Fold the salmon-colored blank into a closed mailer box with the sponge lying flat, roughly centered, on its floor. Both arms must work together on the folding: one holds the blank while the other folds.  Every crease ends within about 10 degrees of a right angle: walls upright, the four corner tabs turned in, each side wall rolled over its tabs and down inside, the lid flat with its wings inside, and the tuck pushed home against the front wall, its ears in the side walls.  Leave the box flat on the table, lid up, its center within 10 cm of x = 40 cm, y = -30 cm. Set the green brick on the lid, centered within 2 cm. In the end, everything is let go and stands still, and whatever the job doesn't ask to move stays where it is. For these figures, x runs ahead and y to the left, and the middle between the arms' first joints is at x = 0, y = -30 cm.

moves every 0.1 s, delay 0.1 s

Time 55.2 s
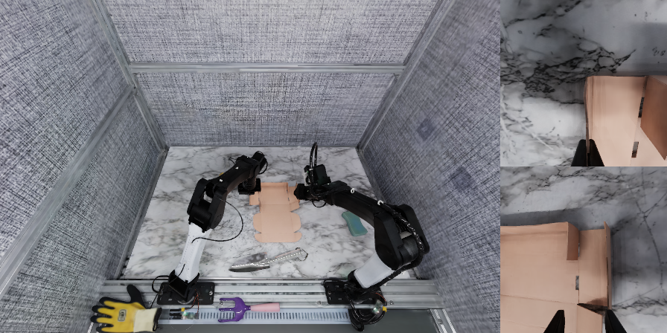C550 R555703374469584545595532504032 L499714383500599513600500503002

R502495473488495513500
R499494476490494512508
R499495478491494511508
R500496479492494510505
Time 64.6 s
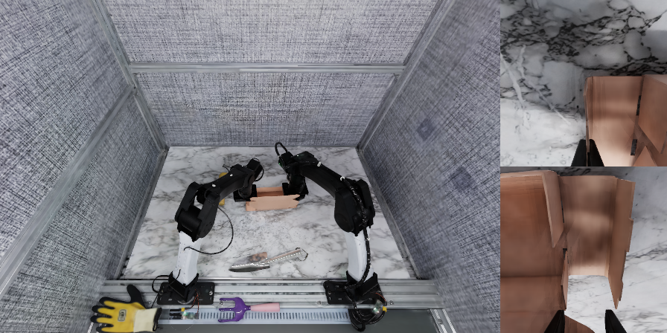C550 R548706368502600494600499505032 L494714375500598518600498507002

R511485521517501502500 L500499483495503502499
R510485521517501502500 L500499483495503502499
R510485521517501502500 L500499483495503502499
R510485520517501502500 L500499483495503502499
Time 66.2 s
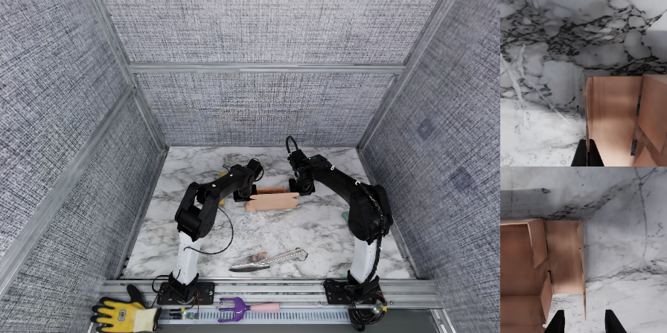C550 R553702374499599515600500504032 L494714375500598518600498507002

L500498483495503502499
L500499483495503502499
L500499483495503502499
L500499483495503502499
L500499483495503502499
L500499483495503502499
L500499483495503502499
R491502503496499499500 L500498486495503502499
R483503508492498499500 L500498488495503502499
R475506506488497499500 L500498491495503502499
R472513497485497499500 L500498493495503502499
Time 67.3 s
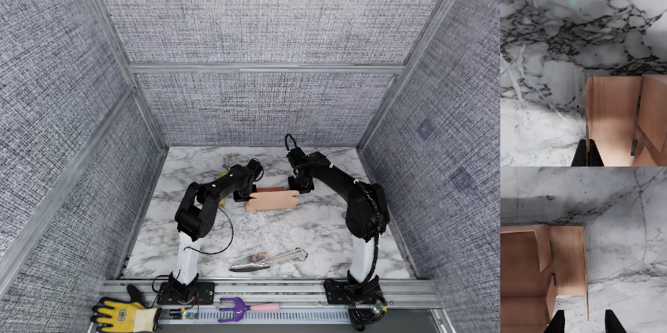C550 R550700379499599513600500505032 L494714375500598517600499507002

R477521483483497498496 L500498496495503502499
R483523479483497498500 L500498498496503502499
R491532481487499499500 L501498497497503501499
R495540484490500499500 L502498497497503501499
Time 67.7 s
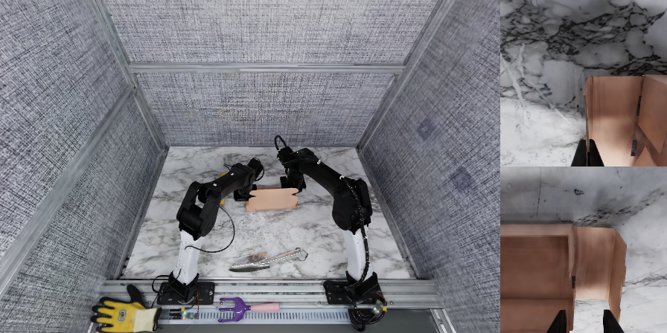C550 R545705376500600501600500508029 L494714375499599515600500506002

R497533488493500499500 L502498497498503500499
R495524493495500500500 L502498497498503500499
R494515498497500501485 L502499497498503500499
R494512497497500501485 L502499497498503500499
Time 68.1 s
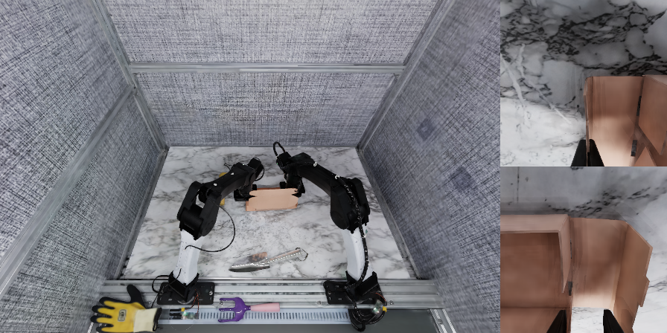C550 R545710374501600498600499508022 L494714375499599515600501506002

R496512496496500500492 L502498497
R497512495496500499500 L502499497
R497511495496500499500 L502499497
R497507496 L502499497
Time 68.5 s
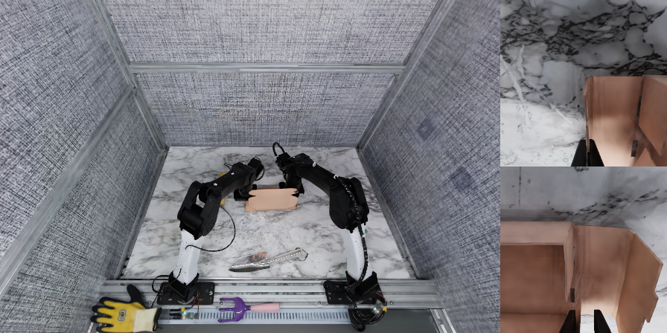C550 R544713373501600496600500508014 L494714375498599514600501504002

R499502498499500500486 L502499497
R500499499500500500486 L502499497
R501498500 L502499497
R505498500 L501499498
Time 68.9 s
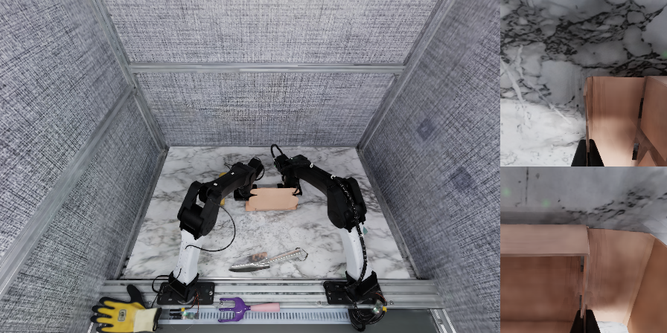C550 R542714373499600495600502508002 L494714375498599514600501504002

R506498500 L500499498
R505498499 L500499498
R505498499 L500499498
R504498499 L500499498
R504500500493499498499
R503502502486499497499
R502505503480499497499
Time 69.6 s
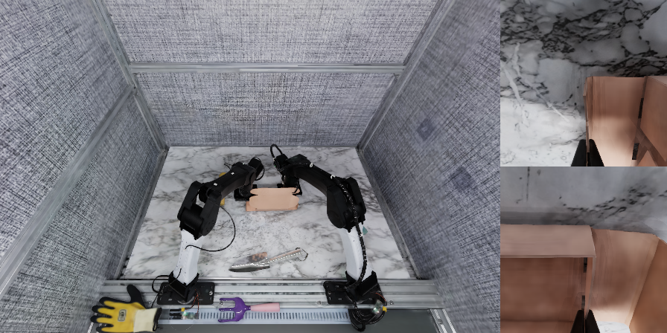C550 R542713373501600490600500509001 L495714374500599513600500504002

R503509502477500498499
R504506500484501500500 L498500500
R504502498491501501500 L497500500
R502505496495502501526 L497500500501502503499
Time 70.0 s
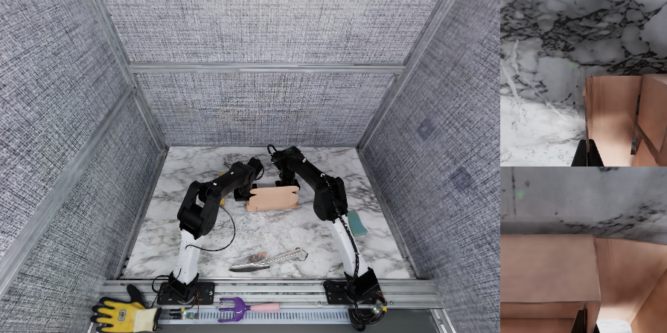C550 R542714375504597475599498511001 L495714374501599512600498507002

R502505497496502501525 L497500500501503503499
R501505499496502502518 L497500500501502503499
R498506500498502502500
R496505500498501503500
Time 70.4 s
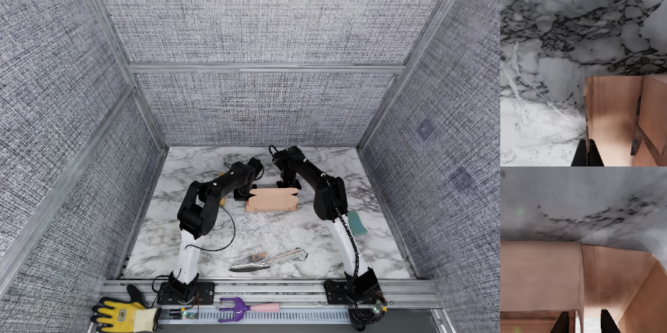C550 R544715374505596472600497510025 L494714374500599512600500502002

R495502500
R495488505505500503500
R495476509511500503500
R496466513517500503500
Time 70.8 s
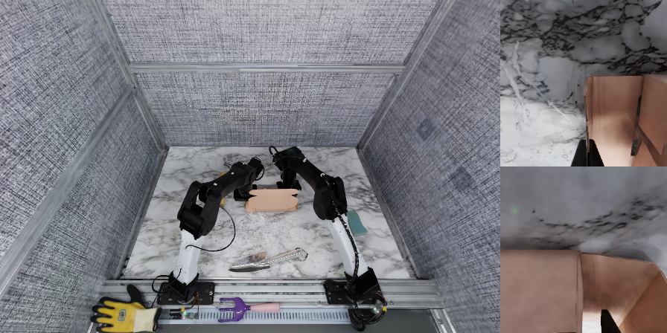C550 R544716374504596472600499509025 L494714374499599512600501502002

R496456515521501503500
R500455516522501503505
R501461517521501502505
R507475516518501501500
